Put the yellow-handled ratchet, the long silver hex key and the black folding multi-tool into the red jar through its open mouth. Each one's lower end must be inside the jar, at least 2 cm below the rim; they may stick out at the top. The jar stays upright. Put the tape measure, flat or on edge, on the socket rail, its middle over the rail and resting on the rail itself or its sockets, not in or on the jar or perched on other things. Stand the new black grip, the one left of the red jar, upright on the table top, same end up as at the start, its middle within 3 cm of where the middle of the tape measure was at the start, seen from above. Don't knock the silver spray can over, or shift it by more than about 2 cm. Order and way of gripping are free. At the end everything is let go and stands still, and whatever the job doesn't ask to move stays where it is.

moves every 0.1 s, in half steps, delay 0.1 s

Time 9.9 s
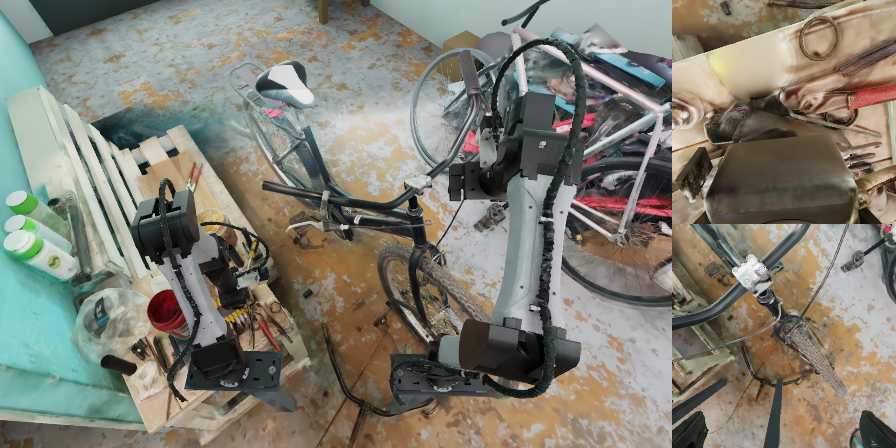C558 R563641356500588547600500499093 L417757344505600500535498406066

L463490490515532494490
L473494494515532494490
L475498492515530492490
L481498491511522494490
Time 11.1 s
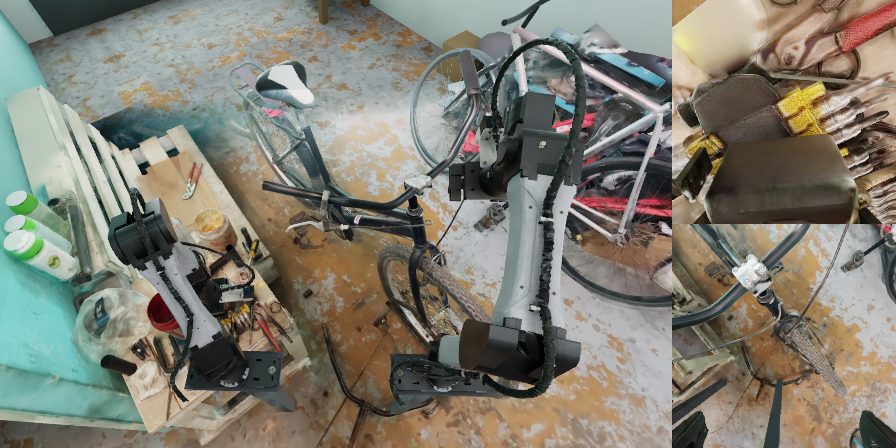C558 R563641356500588547600500499093 L408761339508600505514504401066

L507506507505500495515
L507500505505500495515
L507498505505500495514
L507498505505500495500
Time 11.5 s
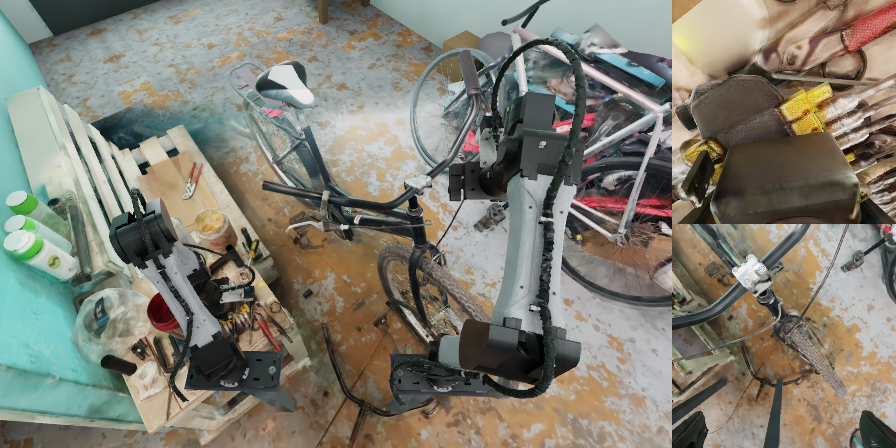C558 R563641356500588547600500499093 L408762340509599505514504401080

L508498503
L508498503
L508498501
L508498501
L508498501
L508498501
L508498501
L506498501
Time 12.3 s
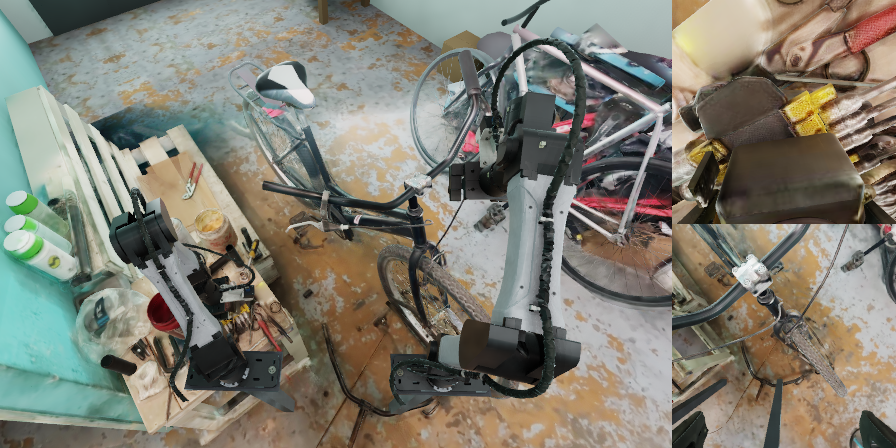C558 R563641356500588547600500499093 L408762340509599506514505401080

L504498499
hold
hold
hold
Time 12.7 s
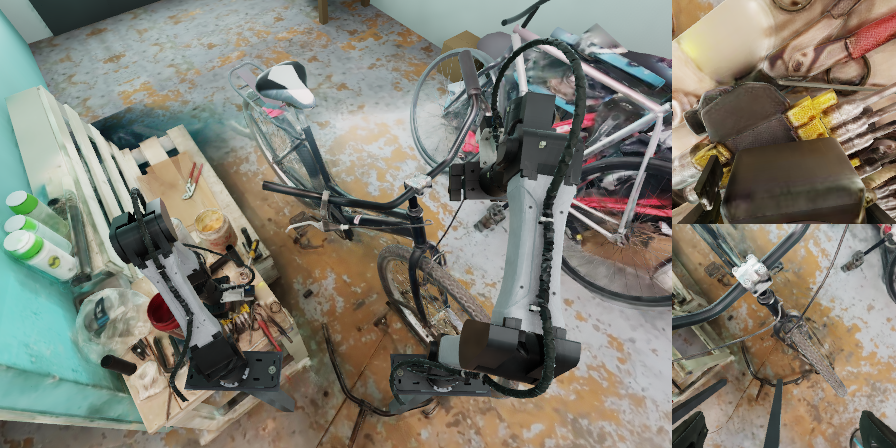C558 R563641356500588547600500499093 L409762341511599507514506401080

hold
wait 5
L500480502
L502460502
L502426500500492502500
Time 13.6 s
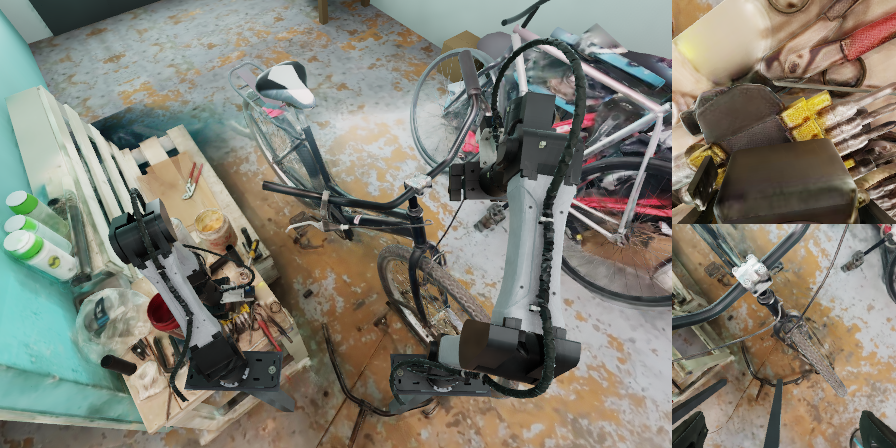C558 R563641356500588547600500499093 L409762340511599507514506401080

L500400498497486504500
L502396488491472503500
L504404474485458504500
L506418460479448503500
